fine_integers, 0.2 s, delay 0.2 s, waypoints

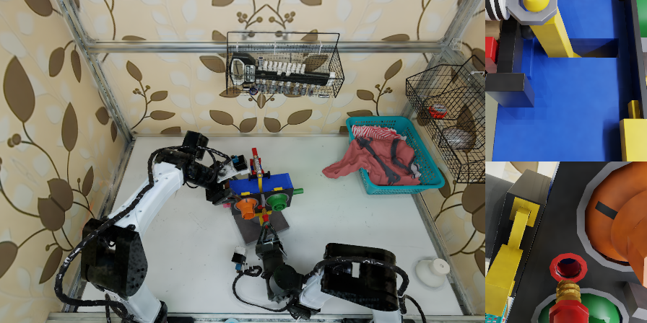R 250 -3 134, 99 11 3, -6 34 94, 15. L 337 89 201, 12 -70 -71, -99 -17 0, 65. Camera -120 54 893, 63 2 -78, 1 -100 -2
24988,-319,13442,8664,13947,10427,1469,33731,8931,20146,19281,-16272,8005,6532

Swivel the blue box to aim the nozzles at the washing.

25074,206,13407,8455,14146,10484,0,33791,8992,20157,19215,-16371,8006,6290
